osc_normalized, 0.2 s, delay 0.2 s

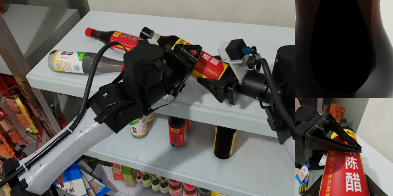R 253 -71 444, 56 83 -6, 81 -53 25, 63. L 278 -31 458, 83 -55 -14, -6 -33 94, 64. Camera -251 -21 867, 69 15 -71, 11 -99 -11

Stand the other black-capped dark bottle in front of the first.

[0.044, 0.001, -0.093, -0.011, 0.075, -0.009, -0.99, 0.009, -0.009, -0.036, 0.017, 0.019, 0.001, 0.50]
